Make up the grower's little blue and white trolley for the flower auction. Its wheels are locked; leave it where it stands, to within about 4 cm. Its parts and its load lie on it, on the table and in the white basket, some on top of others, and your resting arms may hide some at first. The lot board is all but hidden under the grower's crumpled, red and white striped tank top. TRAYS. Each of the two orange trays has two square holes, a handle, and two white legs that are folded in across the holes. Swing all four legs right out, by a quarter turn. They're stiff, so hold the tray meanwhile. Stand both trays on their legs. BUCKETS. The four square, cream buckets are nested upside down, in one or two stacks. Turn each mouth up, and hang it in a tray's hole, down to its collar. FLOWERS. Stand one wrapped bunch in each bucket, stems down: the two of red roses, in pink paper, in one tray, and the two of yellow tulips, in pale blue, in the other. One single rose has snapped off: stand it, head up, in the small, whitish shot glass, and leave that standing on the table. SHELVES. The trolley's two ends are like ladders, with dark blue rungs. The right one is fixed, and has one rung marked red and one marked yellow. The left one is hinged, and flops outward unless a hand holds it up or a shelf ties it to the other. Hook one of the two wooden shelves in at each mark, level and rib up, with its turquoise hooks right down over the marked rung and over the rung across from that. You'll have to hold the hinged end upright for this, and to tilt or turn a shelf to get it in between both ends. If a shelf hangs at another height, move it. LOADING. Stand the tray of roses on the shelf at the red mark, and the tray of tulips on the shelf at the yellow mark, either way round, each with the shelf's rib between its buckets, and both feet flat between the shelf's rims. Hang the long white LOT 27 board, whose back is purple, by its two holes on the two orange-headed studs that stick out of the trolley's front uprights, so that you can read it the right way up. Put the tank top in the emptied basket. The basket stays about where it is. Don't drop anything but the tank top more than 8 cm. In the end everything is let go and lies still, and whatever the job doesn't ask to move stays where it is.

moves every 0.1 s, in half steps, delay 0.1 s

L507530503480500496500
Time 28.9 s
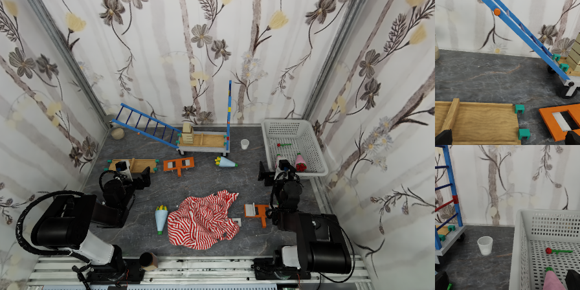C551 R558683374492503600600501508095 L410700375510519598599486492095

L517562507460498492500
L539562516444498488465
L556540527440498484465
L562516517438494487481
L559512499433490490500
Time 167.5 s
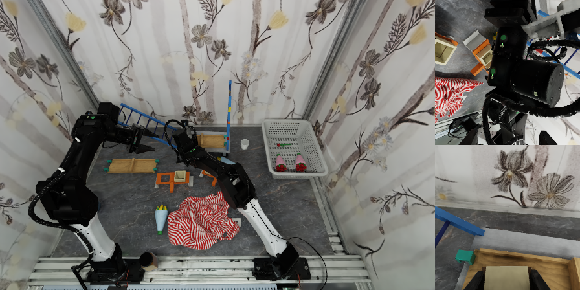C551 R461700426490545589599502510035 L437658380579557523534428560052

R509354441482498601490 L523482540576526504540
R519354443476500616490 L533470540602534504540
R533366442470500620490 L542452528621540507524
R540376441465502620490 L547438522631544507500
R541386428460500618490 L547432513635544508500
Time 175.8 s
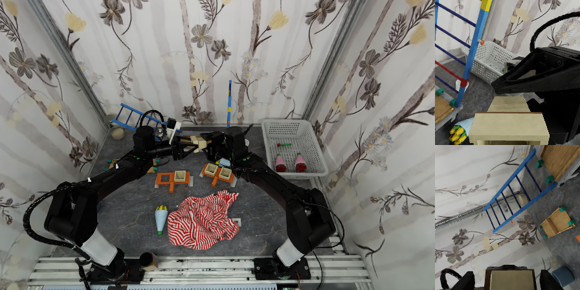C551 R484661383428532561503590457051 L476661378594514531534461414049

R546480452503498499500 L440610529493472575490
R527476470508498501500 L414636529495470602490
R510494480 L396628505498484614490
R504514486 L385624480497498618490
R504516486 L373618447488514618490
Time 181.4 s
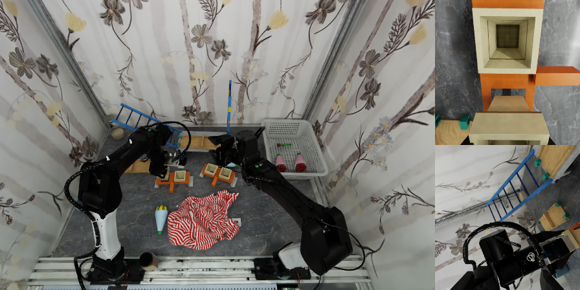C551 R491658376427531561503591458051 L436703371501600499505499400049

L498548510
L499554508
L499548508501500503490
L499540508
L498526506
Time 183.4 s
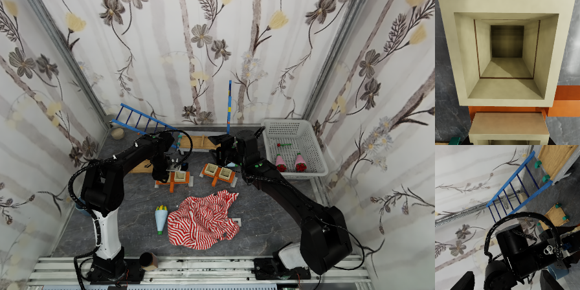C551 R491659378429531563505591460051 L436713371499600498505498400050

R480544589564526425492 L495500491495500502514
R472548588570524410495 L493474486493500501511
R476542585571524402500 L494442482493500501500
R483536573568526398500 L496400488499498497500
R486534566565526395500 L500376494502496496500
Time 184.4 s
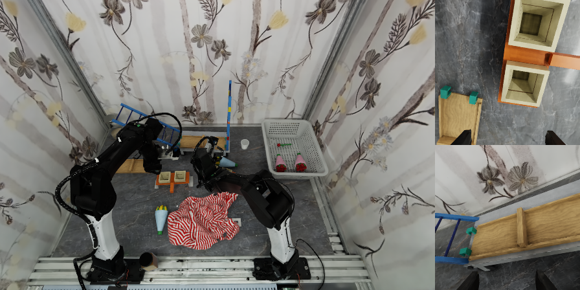C551 R480693398487535593591541498044 L428693373506600507528505404062

R495544522520518420500 L457440599567406437500
R501522539513512449500 L483478625564418434500
R505506550510508472500 L491492631561424432500
R507490540507506488500 L484472623565428427500
R509484525507506494500 L472450620570430425500
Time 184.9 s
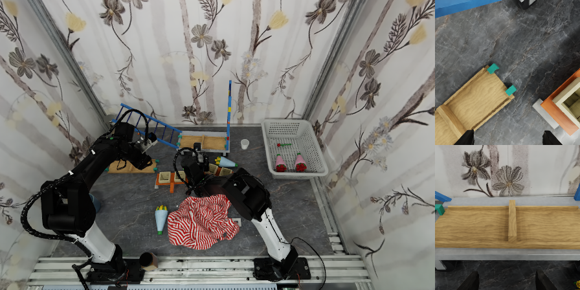C551 R478703402504529596600502495044 L417695383520589541579509440058

R504490510503504497500 L466432603574434420500
R498494504 L462412591578438416500
R497496501 L459390567584446413500
R497496501 L457370551588452413500
L459350526589462416500
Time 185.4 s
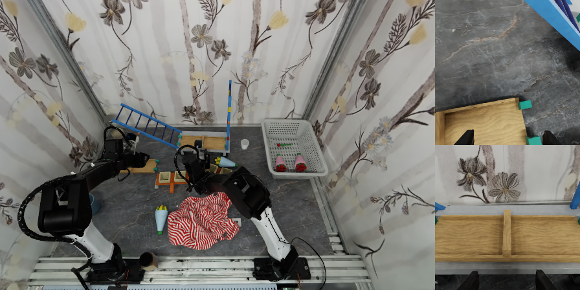C551 R479702405506527596600501494044 L408703394526565571596479484058

L462336508590468418500
L467326501590478423500
L470322500588486428500
L473330508583494435500
L473354508575500440500
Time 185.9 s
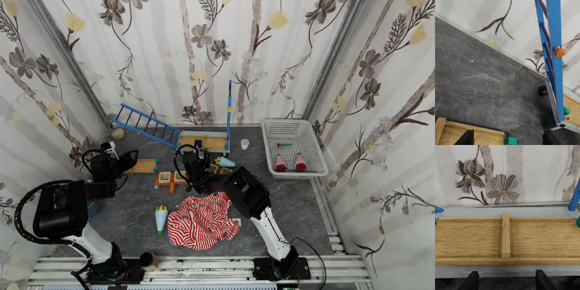C551 R479702405507526596600501493044 L399693394525525594578438496058

L480390511559504447500
L486408512549506455500
L501416529537506472500
L511414548533506488500
L514408540532506500500
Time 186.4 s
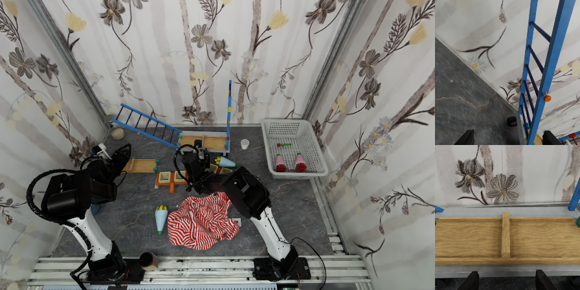C551 R479702405507526596600501493044 L394690399524502597554416488058

L516414524531506504500
L511430505526504506500
L504436500523502507500
L504436500523502507500
L504436500525502508500
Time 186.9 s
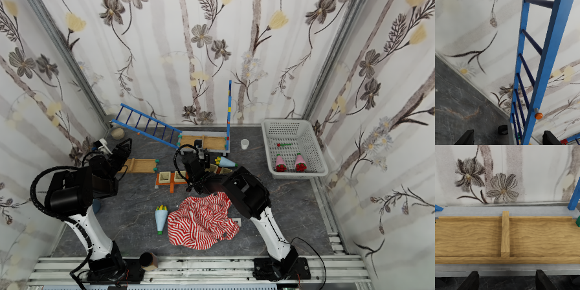C551 R480702405507527596600501493044 L395687403526498597551415485058

L504436500525502508500
L504440500523502507500
L505450498518500508500
L505464498513500505500
L504474495507500503500
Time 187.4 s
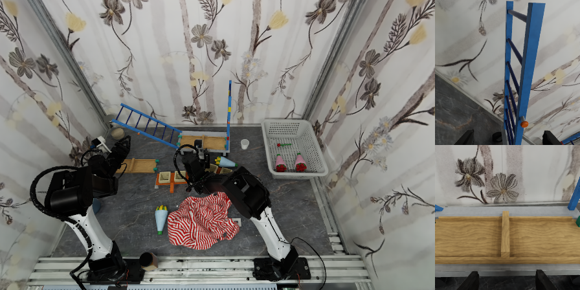C551 R480702405507527596600501493044 L395682404526492596553418479058

L502480496505500504500
L499486497
L499494497
L498502499
L500504500
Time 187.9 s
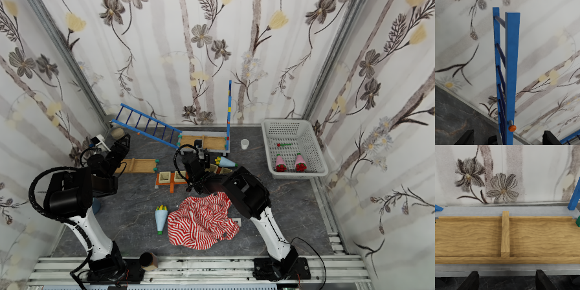C551 R480702405507527596600501493044 L396678403526488596554420475058

L500504500
L500504500
L499506502
L499506502
L499506502
L499506502
L500506500
hold
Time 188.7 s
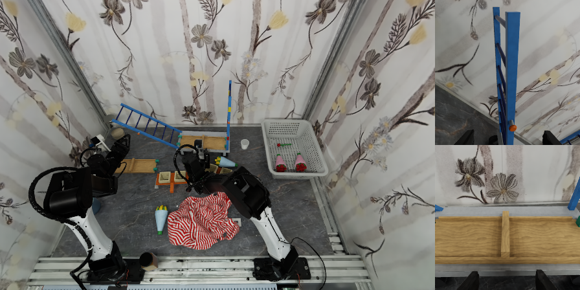C551 R480702405507527596600501493044 L396679403526489596554420476058

hold
hold
R498498514 L502502516
R497494529498498499500 L505502530498498499500
R496496550 L510498554
R502502564498496499500 L515504569
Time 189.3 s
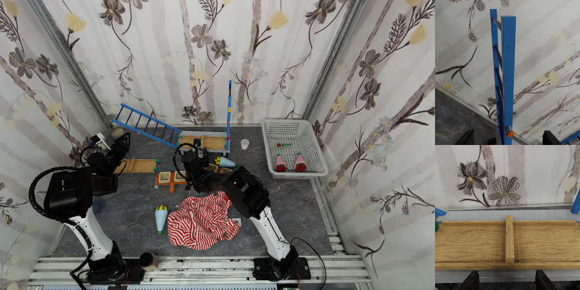C551 R478700407506526596600502493044 L396676405527488596555420474058

R508516564 L514518571494498498500
R509528556497498497500 L512532566490498498500
R502536538 L506538548490498498500
R496534524 L502534538492496499500
R496526514 L499532523492496499500
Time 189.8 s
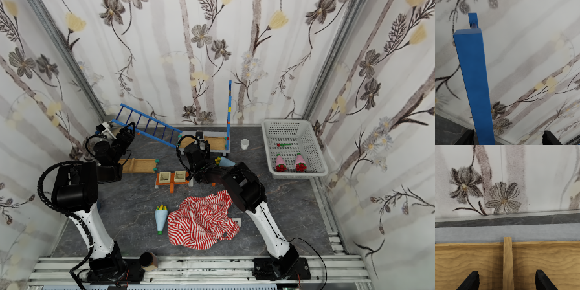C551 R480702419507526596600503492044 L400672416528485595555421472058

R499518508 L498534516492498499500
R501506507 L498534510494498498500
R501502507 L498532510494498498500
R502500505 L498532510
R502500505 L499530508
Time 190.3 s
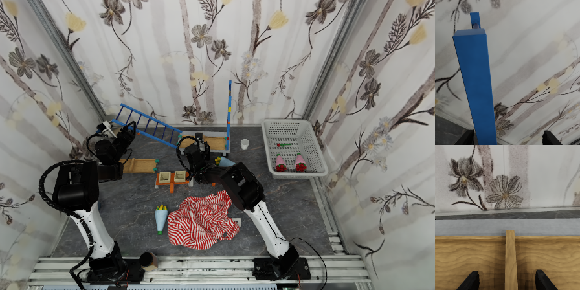C551 R479705419506527596600501493044 L400673418527486595555421473058

R502500505 L500526506
R500500504 L500512504
R502500505
L500492500
L500492500
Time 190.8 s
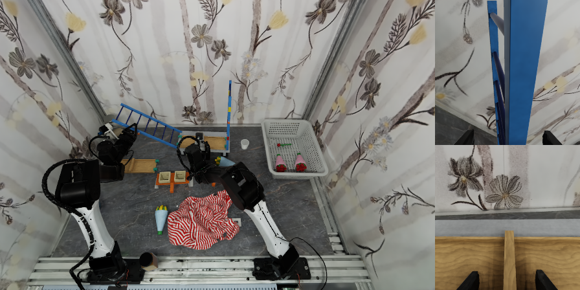C551 R479706420506527596600501494044 L400677419526489596555420476058

L501494498
L501494498
L500496500
hold
hold
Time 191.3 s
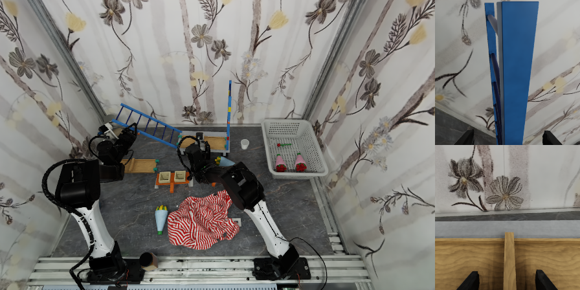C551 R479705420506526596600502494044 L400677419526488596555420475058

hold
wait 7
R498500499500500500460 L500500500500500500466
R498500499500500500460 L500500500500500500466
R498502499500500500477 L500500500500500500482
R499502497499500497491
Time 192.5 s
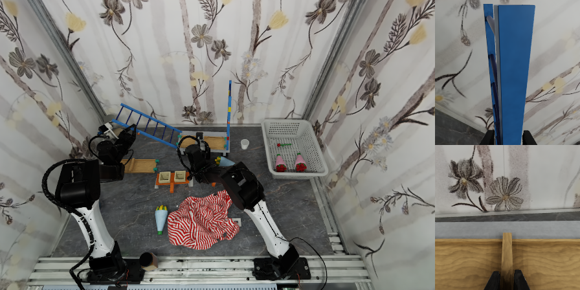C551 R479705420506526596600502494010 L400676419526488596555420475024

R497500501499500497491
R498496504497498497491
R497494512
R496490516
R489488517
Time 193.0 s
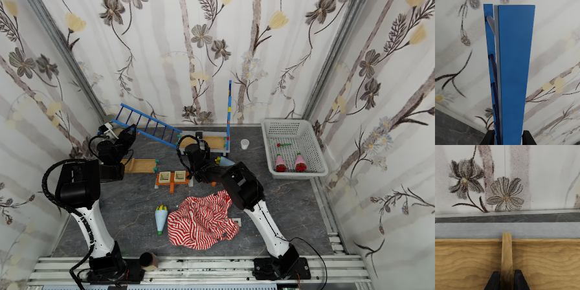C551 R479705421505527596600501494010 L400676419526488596555420475024

R486490514
R484486508
R481482503
R485470500497500497491
R490460498
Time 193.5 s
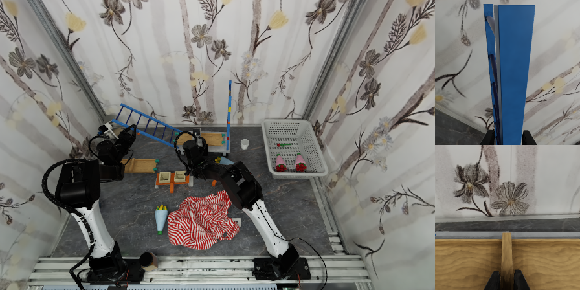C551 R476702424505527596600501495010 L400676419526488596555420475024

R492448494497502497491 L500502500
R495436491
R496406490499502497491 L502504501497500501500
R498380490 L502506501497500503500
R500348489502502501491 L513494499494498510500
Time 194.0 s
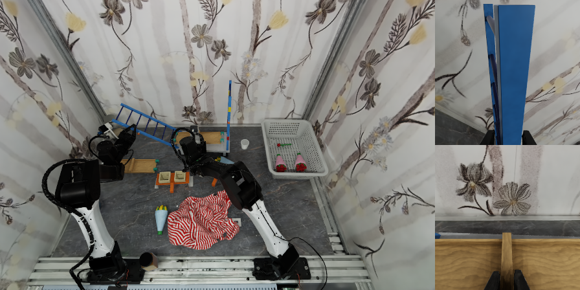C551 R474700424506532595600496495009 L400676419526488596555420475024

R503322488506502502491 L524484499492498518500
R508306486509502504491 L540466497494498530500
R511308483509502504491 L551436493499498539500
R515322480506504502491 L554418490503498545500
R517336481 L556414491504498547500
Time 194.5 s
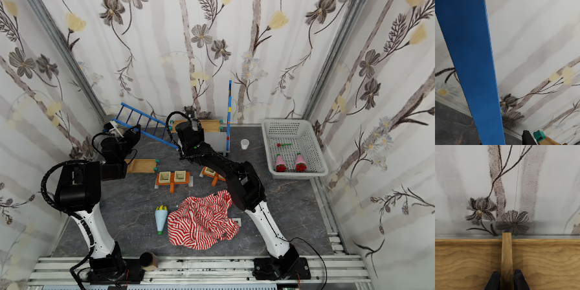C551 R473677426505530595600497496010 L406676419526496596563425480024

R517352479504504500491 L567412489507500551500
R520372478 L574412488509502551500
R519396480505504498491 L579416487509502551500
R516406483507504499491 L582420486510504550500
R514410486513504499491 L584426485510504550500
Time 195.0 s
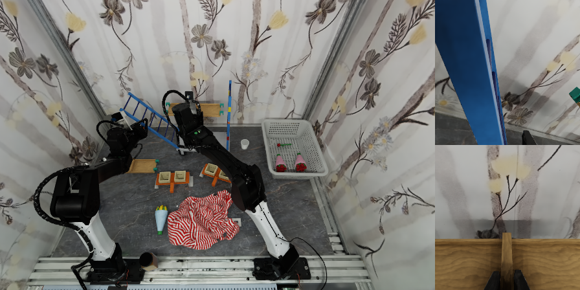C551 R473651425504525597600501495010 L417667419525503597581445481024

R512410488518504499491 L586428481508504549500
R510428487516502498491 L584434481509506547500
R510432487514502497491 L582436480508506544500
R507446488513502501491 L573442480508506538500
R507448488512502503491 L565446479510506532500
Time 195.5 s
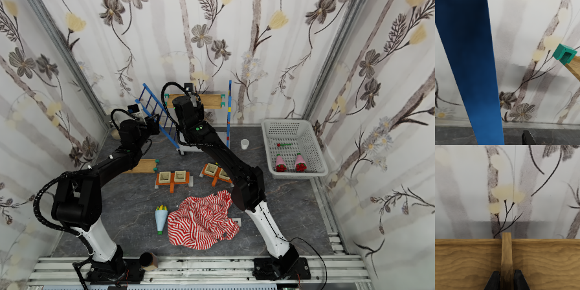C551 R475640424505519598600500495010 L432660419525508596592468478024

R505460489509502504491 L547450481510506524500
R505464487507502503491 L534452481510506517500
R505464487507502505491 L520456482509506510500
R505464489507502505491 L513458484508504506500
R505464489507502505491 L509458484507504505500
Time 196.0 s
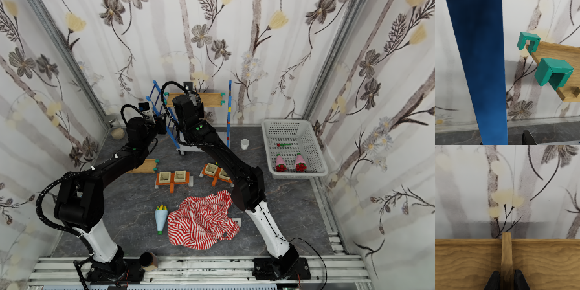C551 R475639424505517598600499495010 L439658419527509596595478476024

R506466490507502505491 L507458483507504503500
R507476494 L507458483507504503500
R507482494 L507458483507504503500
R506486496 L506460485507504503500
R506486496 L505464489508504501500
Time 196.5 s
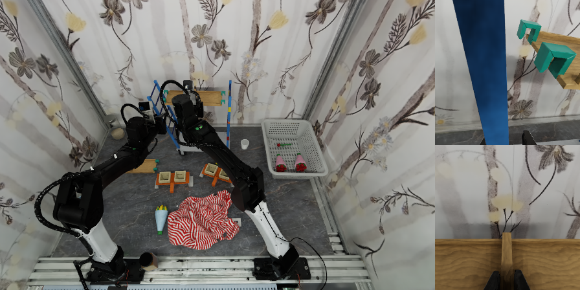C551 R474636423506515599600500494010 L439657418527509596595480475024

R504488495 L505476493506502500500
R504490495 L505494498
R503496497 L504506502
L501508503
R498512504 L498508504
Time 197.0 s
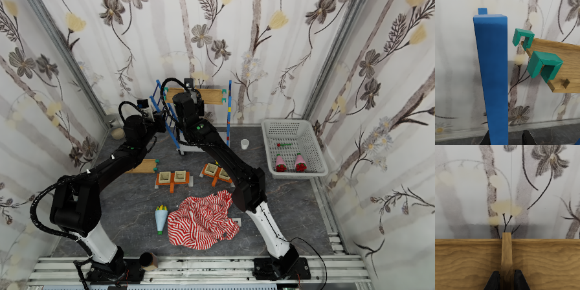C551 R475633422505514599600502494010 L440652416528506596595481474024

R496516505 L499508502
R496516505 L499508502
R496516505 L499508502
R496516505 L499508502
R496516505 L499508502
R496516505 L499510502
R496514505 L499510502
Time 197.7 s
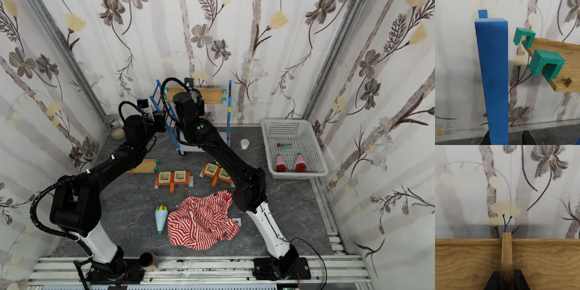C551 R476633422505513599600502494010 L440651416528505596595481473024

R496514505 L499510502
R497514503 L499510502
R497512503 L499510502
R496512505 L499512502
R497512503 L499510502
R498510504 L499510502
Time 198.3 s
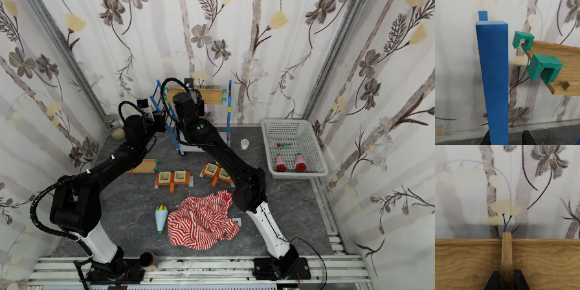C551 R475633422505514599600502494010 L440651416528505596595481473024

L499510502
L499510502
L499510502
R504502502498500499491 L499510502
R507504503496498498491 L499510502
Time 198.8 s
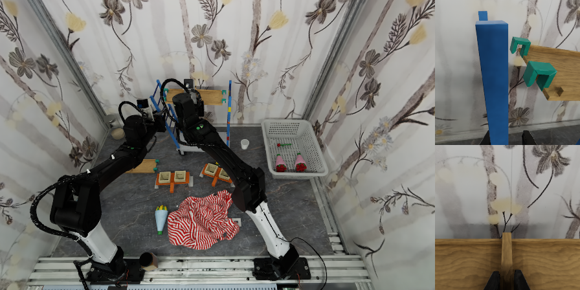C551 R475634423506514599600501494010 L440651416528505596595481473024

R519504506494498500491 L499512502495498502500
R526500506492498499491 L502514501496498505500
R534494507493500501491 L520510500496496516500
R536486506 L539510499494496526500
R527476503500500506491 L555506497496498531500
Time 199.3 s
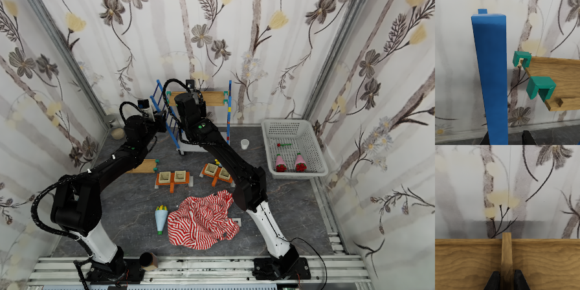C551 R478638424506519598600497495010 L441652417527506596595484474024

R517468496503498508491 L562498497498500532500
R512466492503498508491 L553494498500502526500
R510466491503498508491 L544494499500502522500
R510466491503498508491 L530494500498504514500
R505464489505498509491 L524494499498504510500
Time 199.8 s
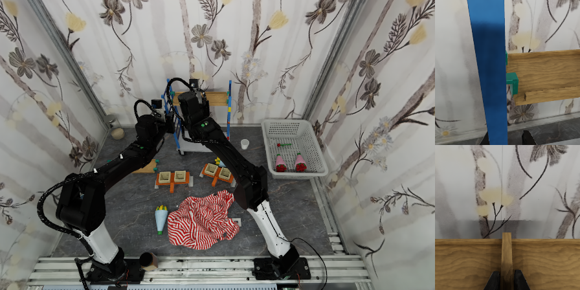C551 R481639426508521598600496493010 L449653416525509597597497476024

R501462487505496509491 L518494499497506507500
R501462487505496509491 L519494497498506506500
R501462487505496509491 L519494497498506506500
R500462489506496507491 L519494497498506504500
R500464489506498507491 L518492499498506504500
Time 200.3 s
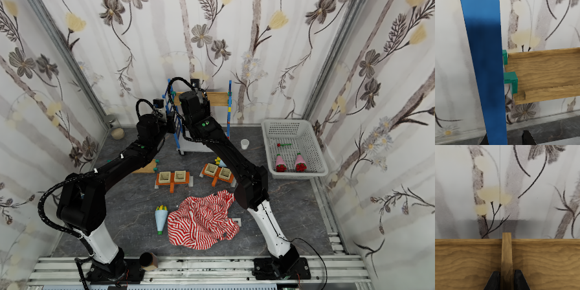C551 R482639426508522597600497493010 L449653416524510597597499476024

R499470491506498507491 L518494499501506503500
R498480495505498504491 L516492498502506501500
R500496500 L505494498
R504510506 L498494499
R503516508 L498494499
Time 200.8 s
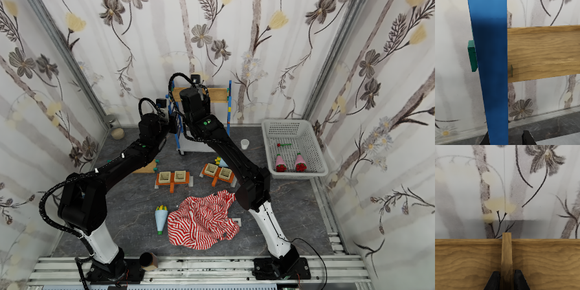C551 R481632424503519598600502496010 L452653416526512596597501474024

R503516508 L498494499
R503516508 L500494500
R503514508 L500494500
R503514508 L500494500
R504514506 L500494500
R502514505 L500494500
R500514504 L500494500
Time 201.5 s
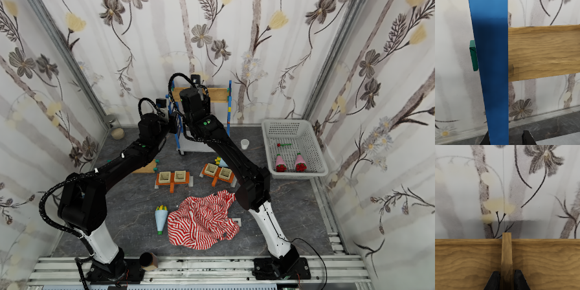C551 R481632424504518598600501495010 L452653416526512596596500473024

R498512504 L500494500
R498514504 L500494500
R497512503 L500494500
R497512501 L500494500
R497512501 L500494500
R497512503 L500494500
R497514503 L500494500
R498514504498500499491 L500494500
R499520502496500500491 L500496500
R502526501 L500494500
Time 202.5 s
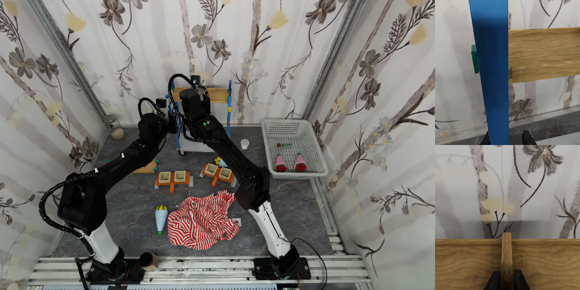C551 R481634424505518598600501495010 L452653416526512596596500473024

R501528498491500501491 L500496500
R502524496490500502491 L500496500
R501508492492498503491 L500496500
R500506494494498504491 L498496499
R500504496495496502491 L498496499
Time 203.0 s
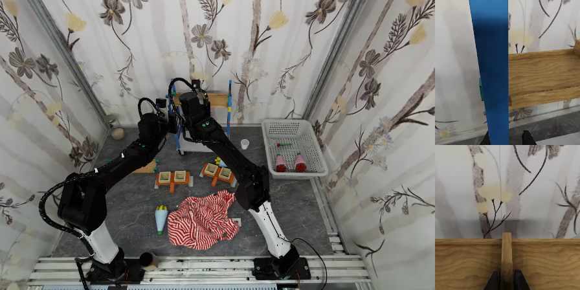C551 R481640425507523597600500493010 L452653416527512596596500473024

R500502496495496502491
R498502495495496502491
R498502495495496502491 L498496499
R498502495495496502491
R497502497
R497502497
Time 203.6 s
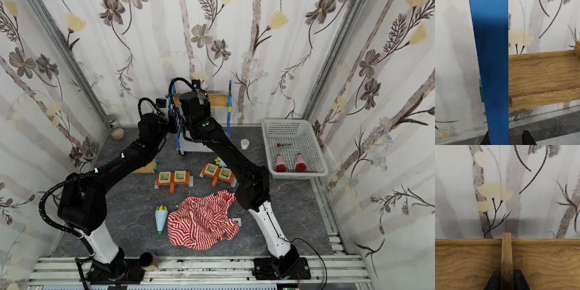C551 R481640425506524597600500493010 L452653416527512596596500473024

hold
hold
hold
hold
hold
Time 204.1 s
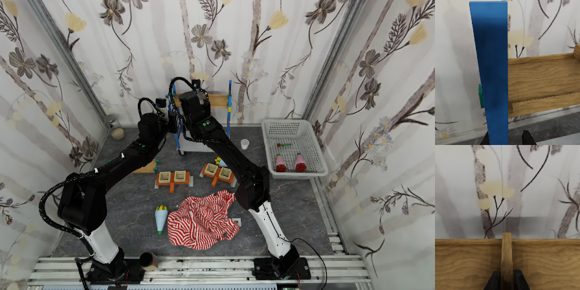C551 R481640424505526597600500494010 L452652416527511596596500473024

hold
R499500502
hold
R500498500502500501522 L497498492500498500516
R499496497504502500522 L495498485500498500516
R500492474504502500518 L485498457500498500509
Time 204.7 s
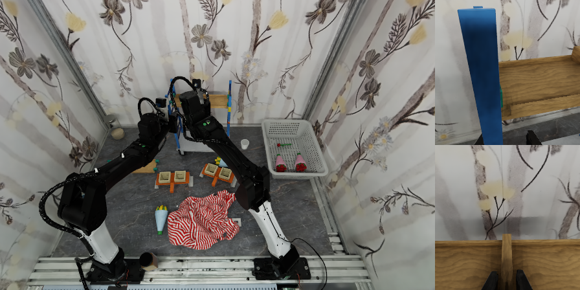C551 R481640424505525597600503494021 L452652416528510596596500472035

R502486449 L474502431
R507476414500500496500 L458514409
R503472389497498492500 L449518403497496501500
R532482396489492485529 L427556420497492503515
R566486413485486479529 L410596441496490505515
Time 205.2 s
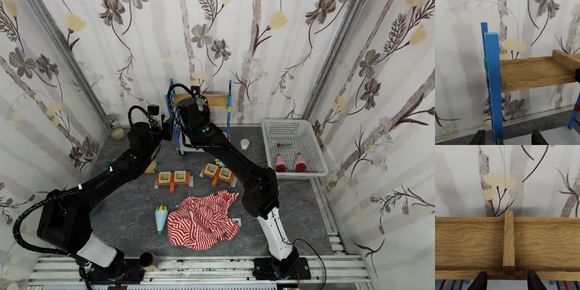C551 R480642414503528596600501497037 L449648401529505596596500471043

R609502426481482473516 L396630459491486505508
R634516432476478469500 L390642463491486507500
R633542434469472465500 L391638475492486508500
R620562435465464464500 L391626485497486507500
R610590437455452466500 L388624495498486506500
